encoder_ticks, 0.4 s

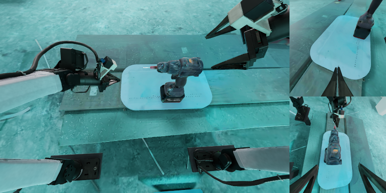R joints 1 96 115 -92 -43 -88, 314 -190 489, 20 69 -69, 96 0 28, 91. L joints -7 99 57 -12 49 44, 374 134 271, 29 -79 -54, -93 -36 2, 0. Camera 87 23 685, 42 -4 -91, -5 -100 2
2059,3140,3354,1001,1560,1044,91,1963,3171,2697,1906,2601,2549,0

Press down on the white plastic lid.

done
